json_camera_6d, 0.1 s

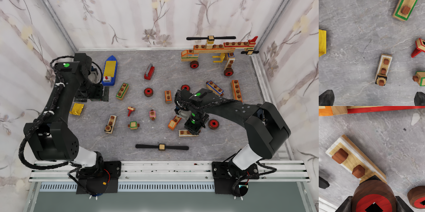R 172 108 865, 10 54 83, 62 -69 37, 51. L -284 -29 824, 2 36 93, 100 -2 -1, 96. Camera 879, -2 -47 -88
{"right": {"position": [0.172, 0.108, 0.865], "rotation": [-0.777, -0.480, 0.408, 0.621, -0.690, 0.372], "gripper": 0.051}, "left": {"position": [-0.284, -0.029, 0.824], "rotation": [-0.016, -0.932, 0.363, 1.000, -0.020, -0.008], "gripper": 0.096}}

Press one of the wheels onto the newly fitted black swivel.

{"right": {"position": [0.174, 0.112, 0.867], "rotation": [-0.753, -0.504, 0.422, 0.650, -0.670, 0.359], "gripper": 0.010}, "left": {"position": [-0.284, -0.029, 0.824], "rotation": [-0.015, -0.932, 0.362, 1.000, -0.020, -0.008], "gripper": 0.096}}
